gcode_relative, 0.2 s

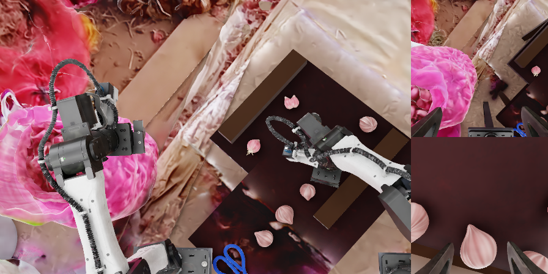R 250 -94 26, 0 0 -100, 97 -26 0, 63. L 272 361 323, 42 1 -91, 1 -100 0, 94. Camera 5 -15 1280, 25 19 -95, 3 -98 -19

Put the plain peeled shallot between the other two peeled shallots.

T1 G91 G1 X-1.1 Y-0.4 Z30.0 A-0.1 B0.1 C0.1 S63.6
